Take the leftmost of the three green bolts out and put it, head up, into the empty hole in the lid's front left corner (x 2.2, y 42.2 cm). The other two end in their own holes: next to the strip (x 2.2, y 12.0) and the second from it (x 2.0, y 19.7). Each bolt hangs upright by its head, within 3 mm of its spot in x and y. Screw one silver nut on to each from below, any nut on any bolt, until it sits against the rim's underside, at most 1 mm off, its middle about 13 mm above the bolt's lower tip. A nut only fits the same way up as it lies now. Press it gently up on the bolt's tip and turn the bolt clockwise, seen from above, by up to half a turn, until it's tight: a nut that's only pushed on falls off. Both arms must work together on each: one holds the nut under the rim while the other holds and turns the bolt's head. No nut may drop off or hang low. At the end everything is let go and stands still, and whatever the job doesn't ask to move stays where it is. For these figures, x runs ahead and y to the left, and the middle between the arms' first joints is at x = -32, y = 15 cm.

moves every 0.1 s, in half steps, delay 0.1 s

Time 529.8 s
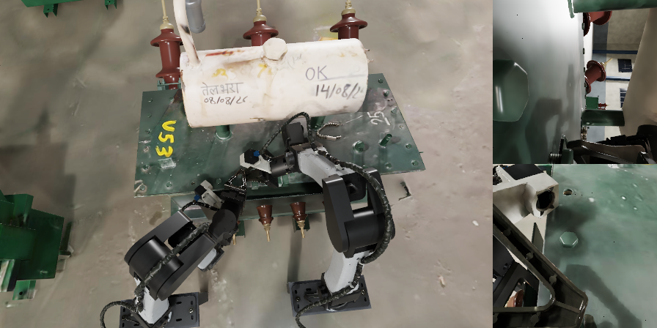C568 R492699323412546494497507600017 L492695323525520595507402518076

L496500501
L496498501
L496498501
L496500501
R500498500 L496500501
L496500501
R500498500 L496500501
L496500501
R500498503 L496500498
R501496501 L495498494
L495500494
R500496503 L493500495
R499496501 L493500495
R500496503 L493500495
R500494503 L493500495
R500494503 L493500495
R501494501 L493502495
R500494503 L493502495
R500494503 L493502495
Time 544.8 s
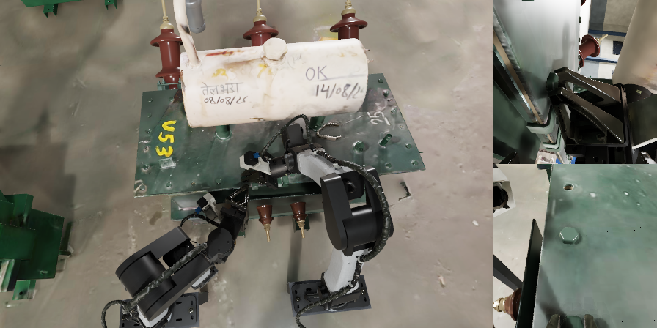C568 R491701323412546494496506600017 L495692310538517591499402519076

R502512493496500496490 L451534482473478479500
R502510493496500496490 L454530485475478482500
R502510493494500497490 L455530489476476476500
R502510493493500495490 L454536494473476473500
R502510493496500496490 L453536496478476482500
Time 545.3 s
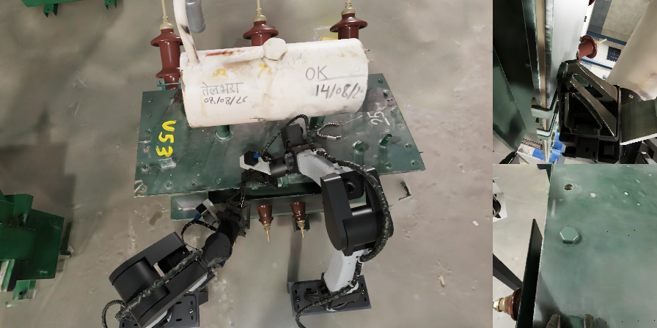C568 R491701323412546494496506600017 L494692307539519590481406528076

R502510493496500496490 L455534498482478492500
R502510493496500496490 L456532499487480501500
R502510493494500497490 L458534498487482506500
R502510493494500497490 L458534498488484508500
R502510493494500497490 L458534498490484509500
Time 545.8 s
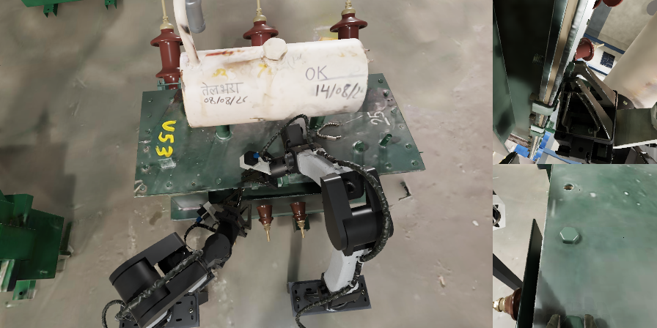C568 R491701323412546494496507600017 L494692307539519590471410532076

R502508493496500496490 L458534498490484512500
R502508493494500497490 L458534498491484511500
R502508493494500497490 L458534498490484512500
R502508493496500496490 L458534498490484512500
R502508493494500497490 L458536498490484512500
R502508493494500497490 L458536498490484512500
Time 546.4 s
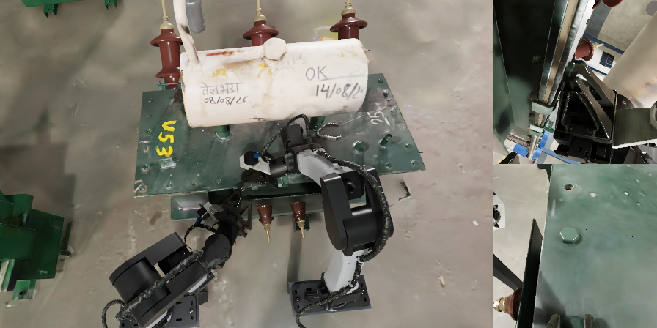C568 R491701323412546494496507600017 L494692307539519590471410532076

R502508493496500496490 L458536498490484512500
R502508493496500496490 L458536498490484512500
R502508493496500496490 L458536498490484512500
R502506493494500497490 L463532501491486511500
R502506493494500497490 L473524503491488508500
R502506493496500496490 L483518502494492505500
R502506493496500496490 L487514501496494504500
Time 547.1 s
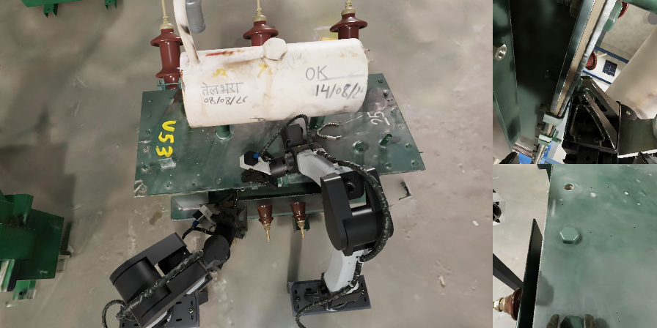C568 R491701322412546494496507600017 L490695306534523591472410533076

R502506493496500496490 L490508501
R502506493496500496490 L490508501
R502506493496500496490 L490508501
R502506493496500496490 L491508502
R502504493496500496490 L491508502
R502504493496500496490 L491508502
R502504493494500497490 L493508501
R502504493496500496490 L493508501
R499504496497500497490 L463506495491506502500
R494504497500498500490 L435504491486514502500
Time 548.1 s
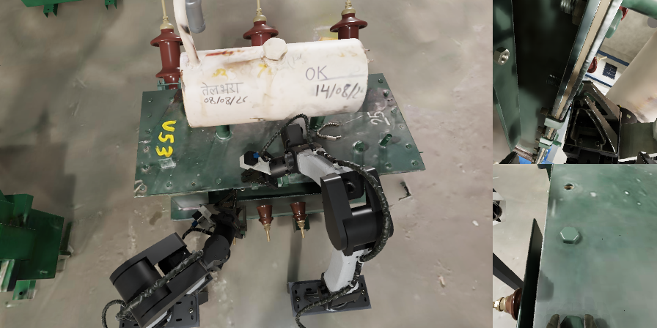C568 R491701322412547493496507600017 L489696306533524591473410534076

R496504498 L438500491487514501500
R496504498500498500514 L447494492489522499500
R496504498500498500508 L455504487487532501500
R496504498500498500506 L458510487487528504500
R494494497 L465512486487530504500
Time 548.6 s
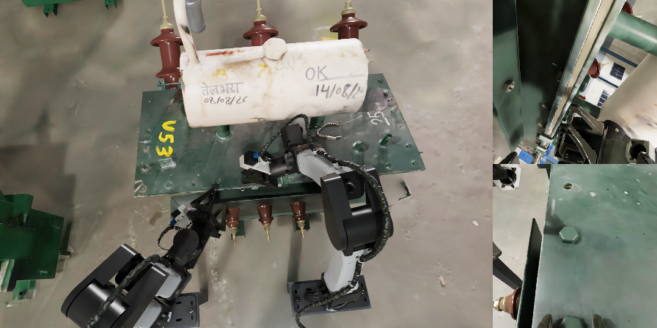C568 R491701322412547493496507600026 L472695307536529589471413540076

R496486498 L485516484486534502500
R496480498 L477516486486530502500
R496476498 L481516485489528502500
R496474498 L494512484491526502500
R497474500499506487500 L503506489494522503500
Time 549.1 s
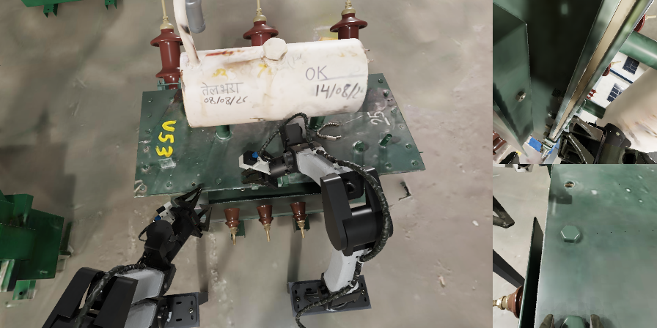C568 R492701322413548493496508600025 L465697307545535582475417549076

R497472500497512473500 L510498493499516501500
R499472501495516462500 L510492499503512500500
R498470504492520456500 L506490503504506502500
R500470508492522456500 L503488506504504502500
R502468509492524456500 L500488506506504503500
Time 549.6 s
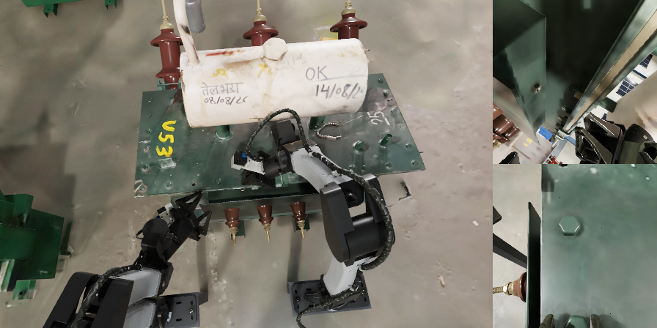C568 R492702321426567495504511599025 L465699305551538577478419554076

R505466509492524456500 L501488507507504502500
R505464509492526456500 L500486508507502502500
R504462510494526457500 L500486508507502502500
R501464510495526459500 L500486508507502502500
R498468510494526457500 L500486508507502502500
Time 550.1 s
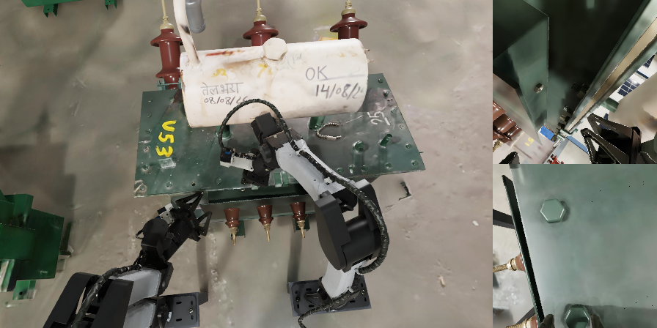C568 R493700321452588498520513597025 L466699305551539577479419555076

R500478508491526457500 L500486508507502502500
R500486506489526456500 L500486508507502502500
R499490511491526457500 L500486508506502500500
R496494517495526459500 L500488508
R500500500500500500500 L500500500500500500500
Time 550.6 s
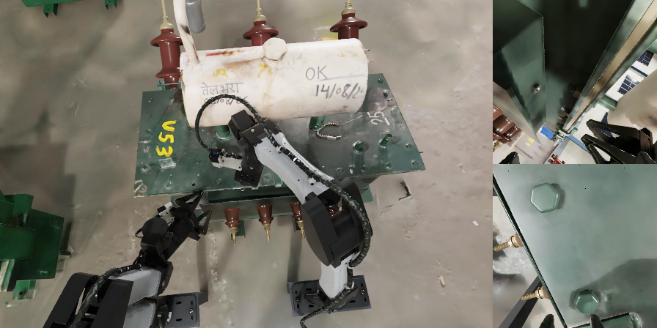C568 R496699319480598495531511594025 L466698305551537577480418553076

R500500500500500500500 L500500500
R494496514506500519500
R486486521509500522500
R478474520509500522500
R475474514508500520500
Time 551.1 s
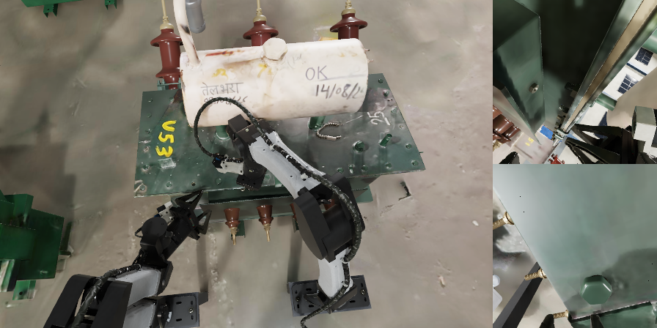C568 R500702316492599490533512594025 L466698306551537577480418553076

R475472512508500520500
R475472512508500520500
R475474512508500520500
R477474510506500519500
R477472510506500519500
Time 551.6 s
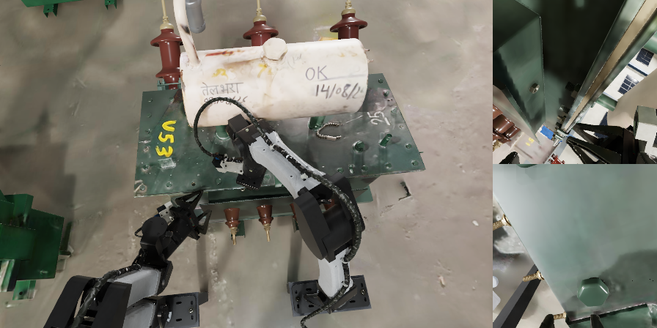C568 R499702317491599491533512594025 L466698306551538577480418554076

R477472510506500519500
R478462509506500519500
R478452509506500519500
R477442510506500519500
R475432514506500519500
R471436521509506519500
R469444523509512516500
